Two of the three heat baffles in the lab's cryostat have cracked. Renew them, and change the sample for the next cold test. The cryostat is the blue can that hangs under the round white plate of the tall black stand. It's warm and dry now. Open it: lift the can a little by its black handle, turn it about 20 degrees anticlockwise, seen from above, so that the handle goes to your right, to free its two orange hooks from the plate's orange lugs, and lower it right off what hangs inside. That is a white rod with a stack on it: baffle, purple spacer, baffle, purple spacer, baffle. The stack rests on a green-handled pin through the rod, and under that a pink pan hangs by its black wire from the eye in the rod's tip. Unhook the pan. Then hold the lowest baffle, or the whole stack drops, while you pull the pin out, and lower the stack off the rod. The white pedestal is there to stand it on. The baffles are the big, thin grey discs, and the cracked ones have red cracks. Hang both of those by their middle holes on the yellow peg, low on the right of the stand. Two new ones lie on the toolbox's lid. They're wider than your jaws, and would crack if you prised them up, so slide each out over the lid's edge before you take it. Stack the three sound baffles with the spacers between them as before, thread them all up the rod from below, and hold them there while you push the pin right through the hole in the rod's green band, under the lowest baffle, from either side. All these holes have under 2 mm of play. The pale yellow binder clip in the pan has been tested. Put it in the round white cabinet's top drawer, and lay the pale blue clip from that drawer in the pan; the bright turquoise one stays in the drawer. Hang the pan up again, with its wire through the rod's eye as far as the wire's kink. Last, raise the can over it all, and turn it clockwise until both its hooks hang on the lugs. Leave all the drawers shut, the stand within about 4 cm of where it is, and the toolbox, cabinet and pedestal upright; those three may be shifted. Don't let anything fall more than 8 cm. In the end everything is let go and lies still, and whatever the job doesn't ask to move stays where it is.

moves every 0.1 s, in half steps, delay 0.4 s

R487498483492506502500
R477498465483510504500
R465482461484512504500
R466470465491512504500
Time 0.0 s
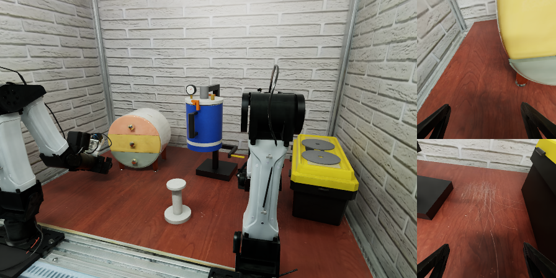C519 R549600427528545585596490474093 L387603467495546589598519496092

R469470469493512504500
R470466473493512504500
R474460478497512503500
R477454483499512502500
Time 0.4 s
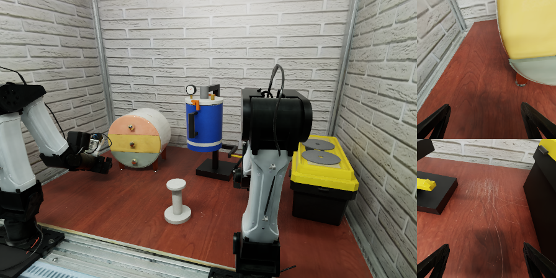C519 R544597424528549583596489474093 L387603467495546589598519496092

R479452483500512502500
R479452481499512502500
R474446480500512502500
R470442479500512502500
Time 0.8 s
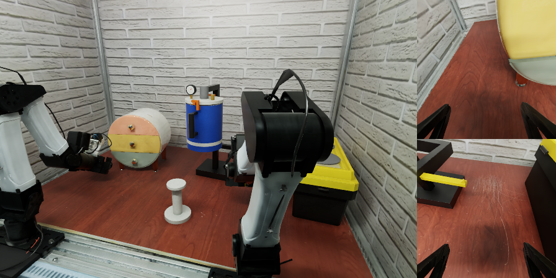C519 R537593419529552580596490473093 L387603467495546589598519496092

R474444480502512501491
R480448480502512501491
R484450477500514502490
R479448474500514502494
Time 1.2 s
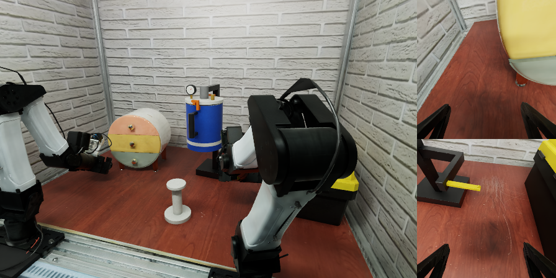C519 R532588416529553579595490472093 L387603467495546589598519496092

R473440476503512503500
R473438474505512505500
R479442474505512503495
R484446477505512503495
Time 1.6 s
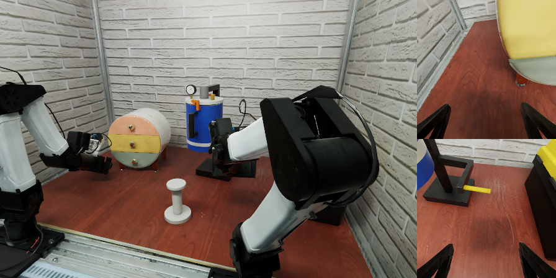C519 R527583413530554579595490471082 L387603467495546589598519496092

R485448475505514503500
R481444474505514503500
R475440475507512502494
R476440477507512502494
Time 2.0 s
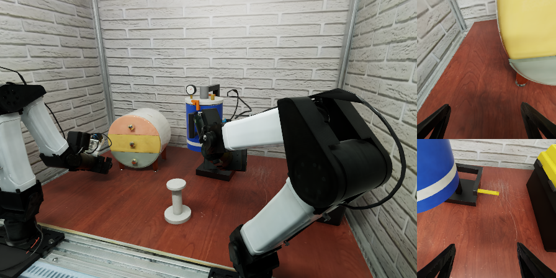C519 R519576410529555578595492471076 L387603467495546589598519496092

R480448480504512501492
R485454481504512499495
R483452482504512499500
R480450480506514499500
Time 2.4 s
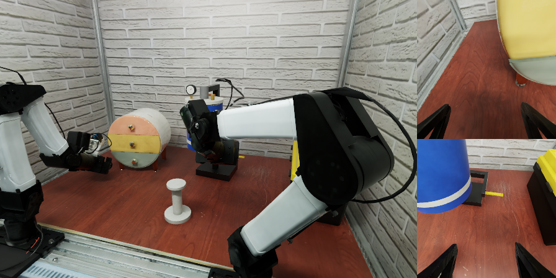C519 R513569406528555579595494470070 L387603467495546589598519496092

R475446484506512500500
R474444486508512500500
R479448489508514500500
R482450492508514498500
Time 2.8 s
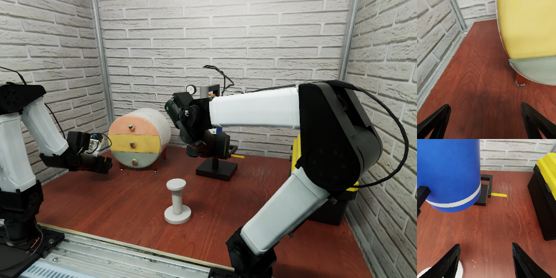C519 R507563404528555579595495470064 L387603467495546589598519496092

R480450495508514498500
R477448498510514498500
R473444499512516497500
R473446501512516497500
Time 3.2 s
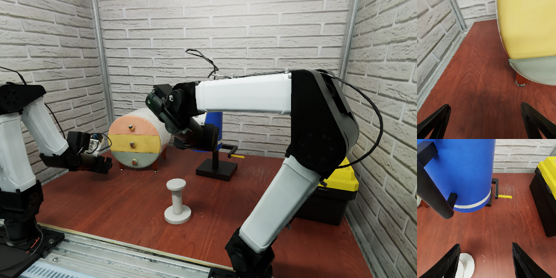C519 R499557402528555579595498468064 L387603467495546589598519496092

R478452504511514495500
R486460503509510496500
R495464503509508496500
R497468503509506496500
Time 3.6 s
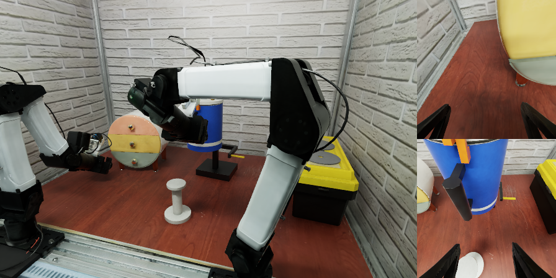C519 R492552403530554579594499465064 L387603467495546589598519496092

R495468503509504496500
R493470504509504496500
R493472504509504496500
R493472504509504496500
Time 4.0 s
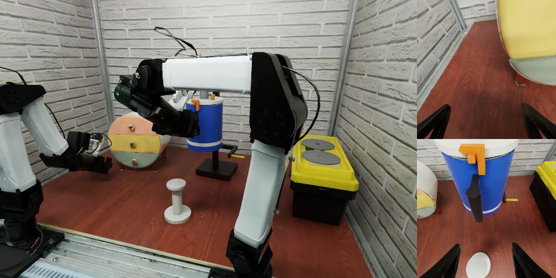C519 R487548404532553579592501462064 L387603467495546589598519496092

R497474503507504496500
R501476504507504494500
R505478503507504494500
R506480500507502494500
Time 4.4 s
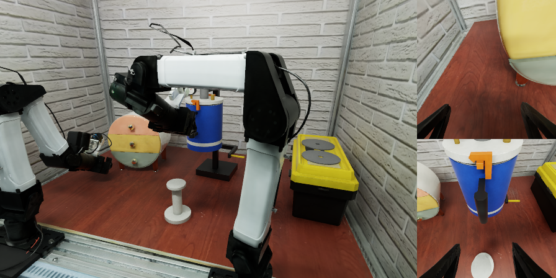C519 R485547404532552579592502461064 L387603467495546589598519496092

R506480500507502494500
R506480500507502494500
R506480500507502494500
R506482500507502494500
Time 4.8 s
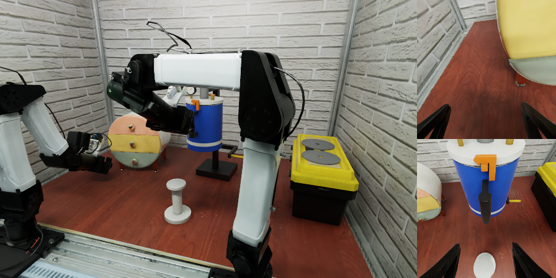C519 R484546404532552579592502461064 L387603467495546589598519496092

R504488501505502497500
R504494501
hold
hold
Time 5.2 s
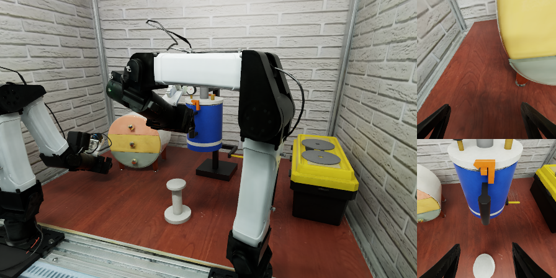C519 R484544404533551580592502461064 L387603467495546589598519496092

hold
hold
R494502524500496502483
R492502548501492504483
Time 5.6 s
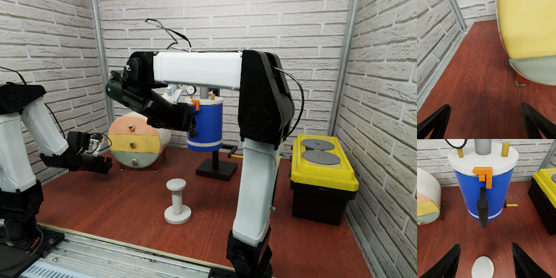C519 R485543405535548580592501460064 L387603467495546589598519496092

R491502546501492504491
R500510548499494502494
R502516541496494501494
R506520538494494501500
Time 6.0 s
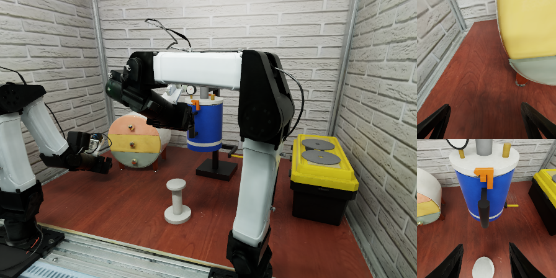C519 R484543406534548581592501461052 L387603467495546589598519496092

R508520533494494501500
R505520528494494501500
R502518522494494501500
R500514515495494503500
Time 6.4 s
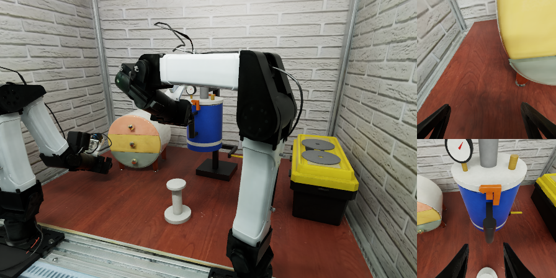C519 R486542413535546582592502460043 L387603467495546589598519496092

R501516512495494503492
R503518512495496503492
R505518513495496503495
R508518515495498503500
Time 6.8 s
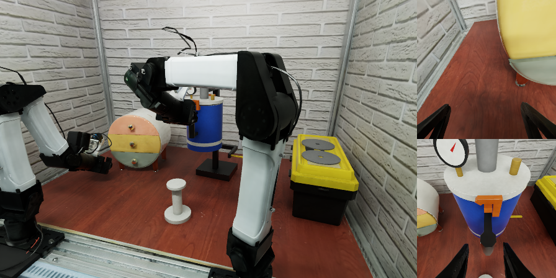C519 R488542417536546581591501459043 L387603467495546589598519496092

R505518511495496503500
R500518506495496503500
R495518503495494503500
R494518501495494505500
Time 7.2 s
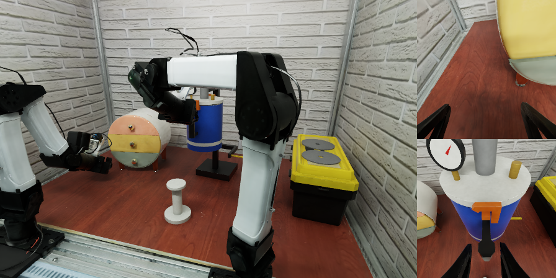C519 R490543419537546581591501458035 L387603467495546589598519496092

R494518501495494505500
R494518501495494503500
R496512501497496503500
hold
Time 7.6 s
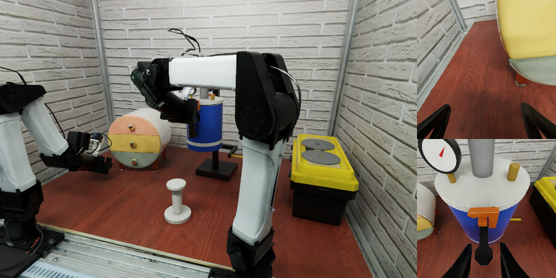C519 R491543420537546581591500458035 L387603467495546589598519496092

hold
R502496500
R504496499
R503494497
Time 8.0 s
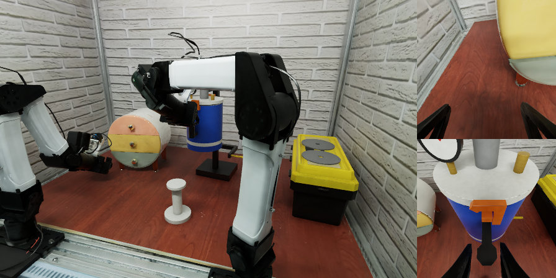C519 R490545420536548580591500459035 L387603467495546589598519496092

R503496497
hold
hold
hold
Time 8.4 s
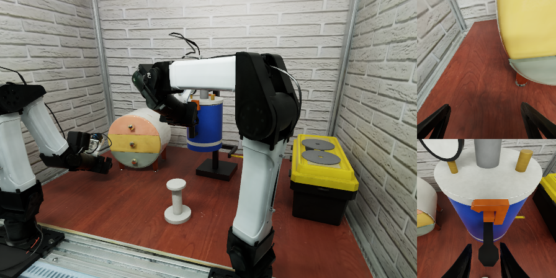C519 R490545420535549580592501460035 L387603467495546589598519496092

R500500500500500500466
R500500500500500500466
R500500500500500500484
R500500500500500500483
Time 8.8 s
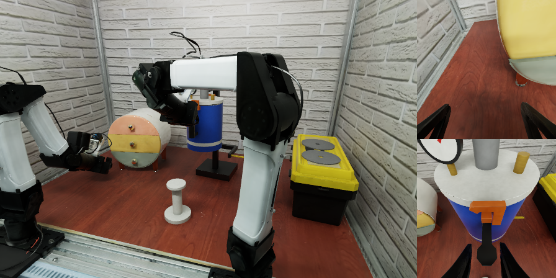C519 R490545420534548580592501460035 L387603467495546589598519496092

R500500500500500500483
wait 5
R500494502504500499490
R501486504507500496490
R503484503507500496490
R503484503509502496490
R505484503510502498490
R505484505510502498490
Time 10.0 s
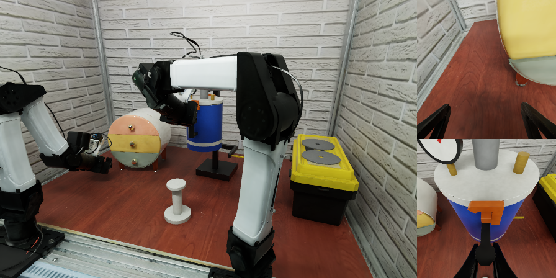C519 R490545420534548581592501460018 L387603467495546589598519496092

R505484505508504498490
R505484505508504498490
R505484505508504498490
R505484503508504498490
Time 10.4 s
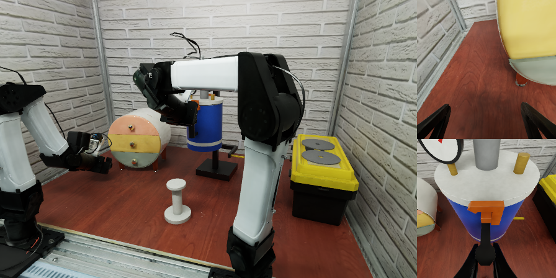C519 R490545420534548581592501461018 L387603467495546588598519496092

R505484503508504498490
R505484503508504498490
R505484503508504498490
R503486503506504500490
R501488504506504500490
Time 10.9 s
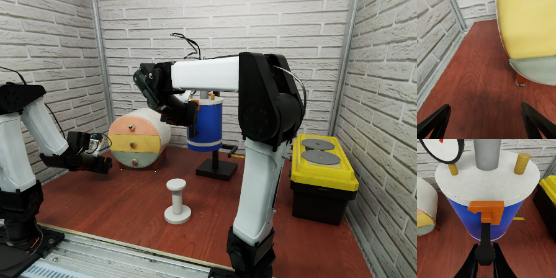C519 R490545420534547581592500461018 L387603467495546588598519496092

R501488504506504500490
R501488504506504500490
R501488504506502500490
R501488504
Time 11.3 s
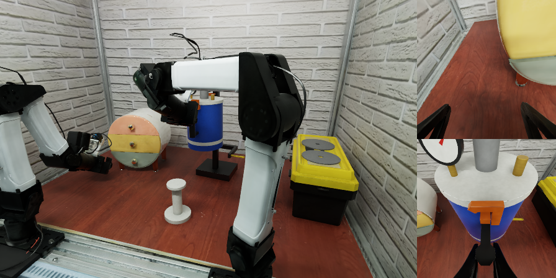C519 R490545420535547581592500461018 L387603467495546588598519496092

R501488504
R501490504
R501490504
R500490502
R502492501
R502492501
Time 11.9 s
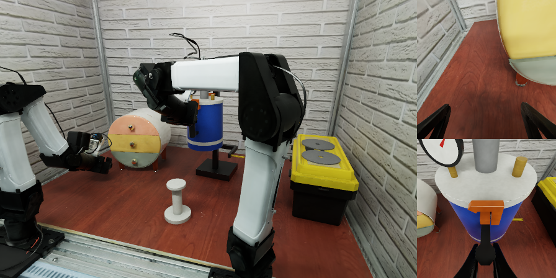C519 R490544420535546582592500461018 L387603467495546588598519496092

R502494501
R502494501
R502494501
R502494501
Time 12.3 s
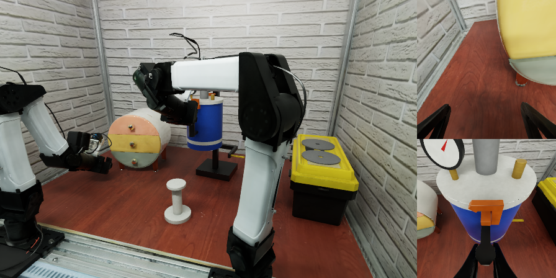C519 R490544421535546582592501460018 L387603467495546588598519496092

R502494501
R502494501
R502496501
R502496501
R502494500
R500496500
R497492503504492501490
R494488508506482500490
R497490505508476500490
R497488503507472502490
R497490503505472505490
R494490501503470505490
R494494501502474508490
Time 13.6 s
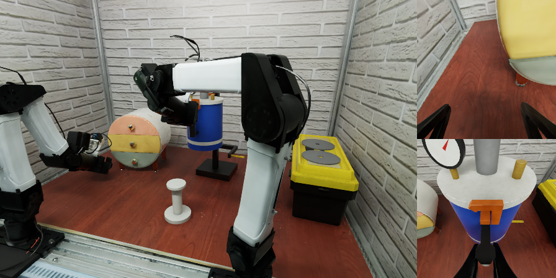C519 R491544421534544583593499463018 L387603467495546588598519496092

R496494499502478508490
R498496499500482506490
R500498498500482506490
R500500498498484507490
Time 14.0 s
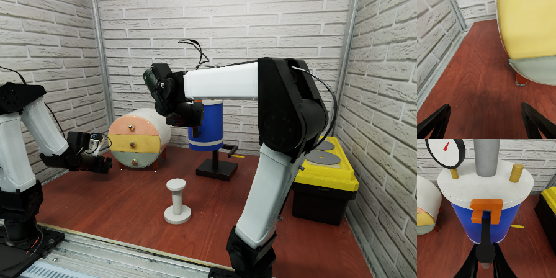C519 R493544420528540587595498470018 L387603467495546588598519496092

R498500499498486507490
R496500499498488509490
R494500500498488507490
R494500500498490509490
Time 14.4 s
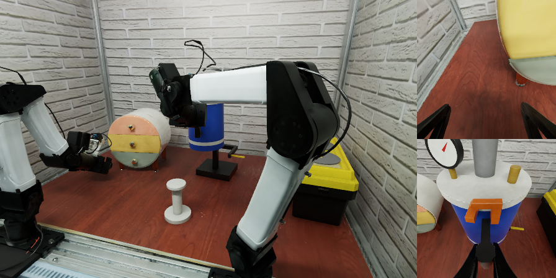C519 R494544420525539589597498474018 L387603467495546588598519496092

R494500500498490507490
R494498500498490509490
R492500500498490507490
R492500500498492507490
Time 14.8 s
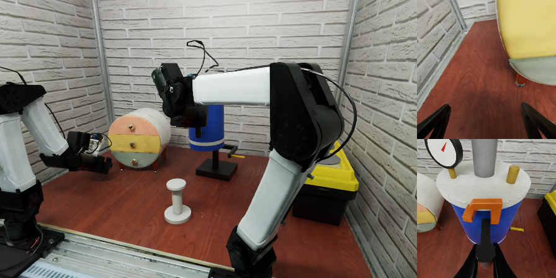C519 R495544420524539589597498475018 L387603467495546588598519496092

R490500501498492507490
R488500501498494507490
R487500499498494507490
R485502500498494507490
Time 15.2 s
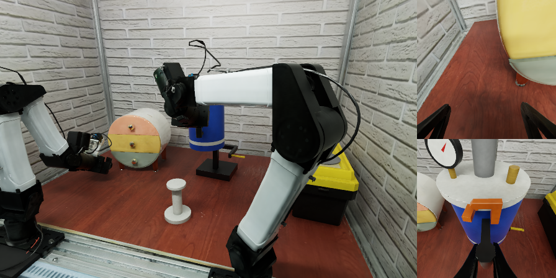C519 R495544420522539589597498476018 L387603467495546588598519496092

R486502502498494507490
R488502501499496504490
R488502501499496504490
R488502501
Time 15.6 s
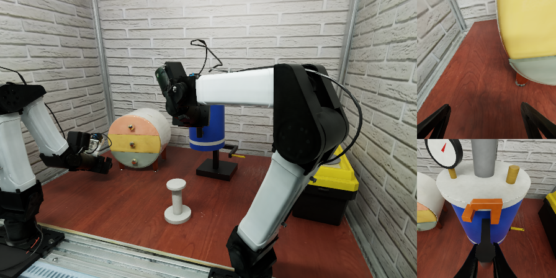C519 R496544419521540589597498477018 L387603467495546588598519496092

R490502501
R490502502
R494502501
R494502501
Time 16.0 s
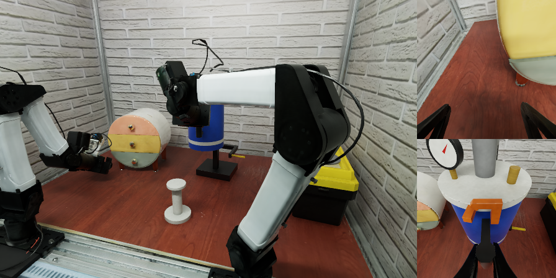C519 R495543419520540589598500478018 L387603467495546588598519496092

R495500503502490501490
R495498503506478500490
R496502501506474499490
R496508499506470499490
R496512499504468499490
R496516499504466499490
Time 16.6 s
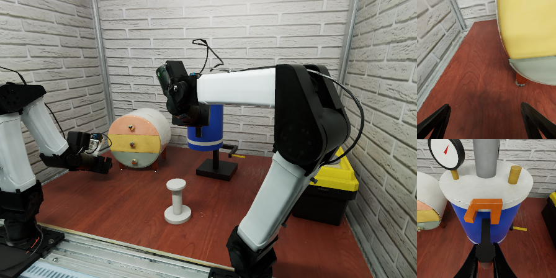C519 R495543419518541590598501480018 L387603467495546588598519496092

R498516499501472498490
R498516499501478498490
R500518498500484498490
R501520498500488500490
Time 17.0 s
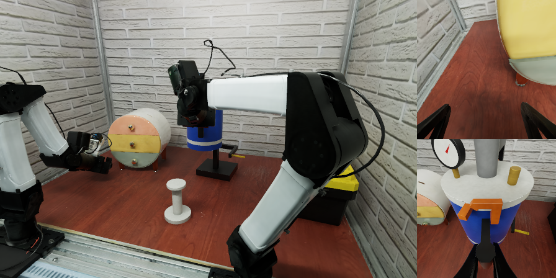C519 R497544419509540591599501490018 L387603467495546588598519496092

R505520497500490500490
R503520497500492500490
R501520498500494500490
R498520499
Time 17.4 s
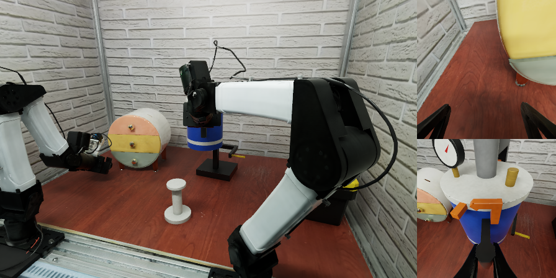C519 R499544419502539592600501497018 L387603467495546588598519496092

R498522499
R497520497
R497520497
R497518497
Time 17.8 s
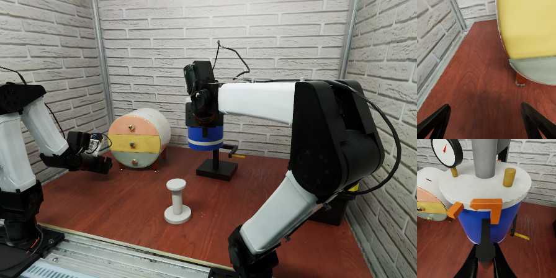C519 R500544419501539592600501499018 L387603467495546588598519496092

R498516499
R498514499
R498514499
R500510498
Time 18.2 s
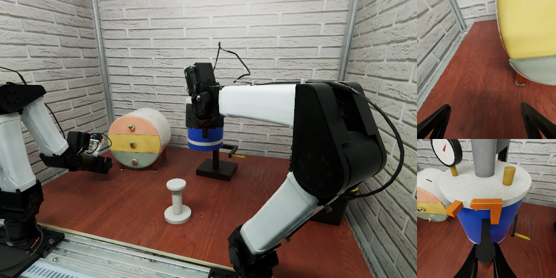C519 R500544419500538593600502499018 L387603467495546588598519496092

R500508498
R500506498
R501506498
R501506498
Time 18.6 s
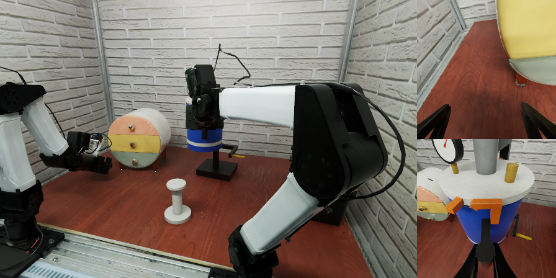C519 R500545419499538593600502501018 L387603467495546588598519496092

R501506498
R501506498
R501506498
R502506500
R500504500
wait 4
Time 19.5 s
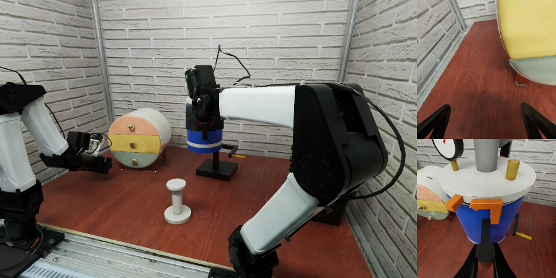C519 R500546419499539592600501501018 L387603467495546588598519496092

R501504504502500501490
R500508508507500502490
R498520509509500504490
R498522509511500503490
R496522509512500505490
R496520509514500507490
R497520511515500509490
R495522512515500509490
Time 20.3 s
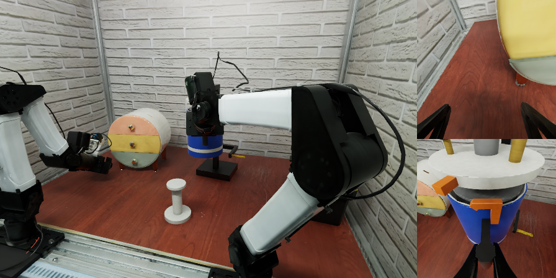C519 R500551419499540592600500501018 L387603467495546588598519496092

R495524512514500507490
R492526510512500507490
R492530510510498506490
R490534511508496506490
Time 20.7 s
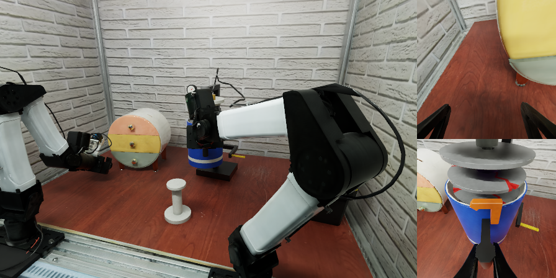C519 R500561419499540591600500501018 L387603467495546588598519496092

R492534510505494505490
R493530512505492505490
R491516513508494506490
R490508511507494504490
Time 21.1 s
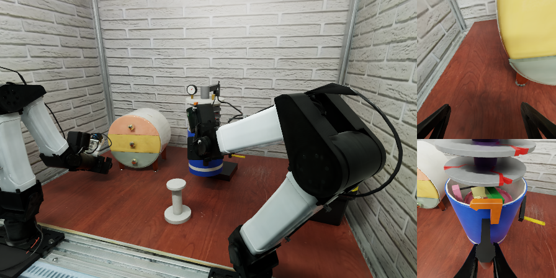C519 R500569418499540592600500501018 L387603467495546588598519496092

R490504509505496505490
R494502508505496503490
R496506507
R498510507502498501490
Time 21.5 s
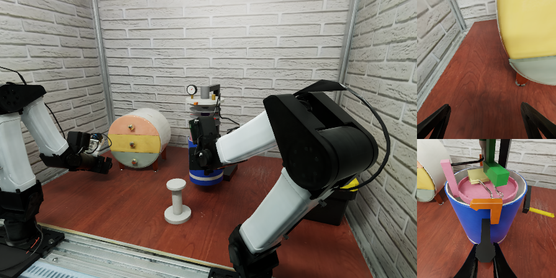C519 R501576418498541591600500502018 L387603467495546588598519496092

R497512505
R497510505500498502490
R498504507
R496498507
